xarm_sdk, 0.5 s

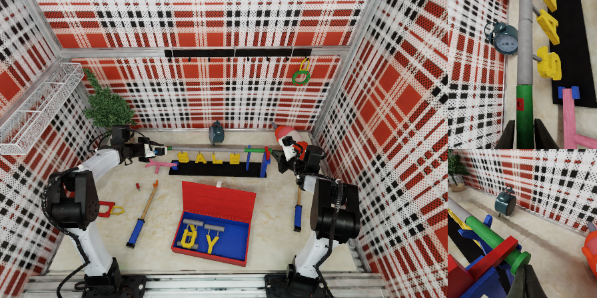R 472 -283 152, 76 59 -27, 62 -79 0, 0. L 503 211 149, 56 -62 -55, -69 2 -72, 21. Camera -124 -61 882, 65 -1 -76, -1 -100 0
right.set_servo_cartesian([472.3, -282.9, 152.2, -180.0, -74.6, 38.0])
right.set_gripper_position(0)
left.set_servo_cartesian([503.4, 211.1, 148.7, -127.1, -24.6, -120.7])
left.set_gripper_position(207)

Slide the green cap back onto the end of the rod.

right.set_servo_cartesian([470.5, -285.2, 153.4, -180.4, -74.7, 38.4])
left.set_servo_cartesian([501.1, 211.0, 151.7, -127.6, -24.9, -121.0])
left.set_gripper_position(272)
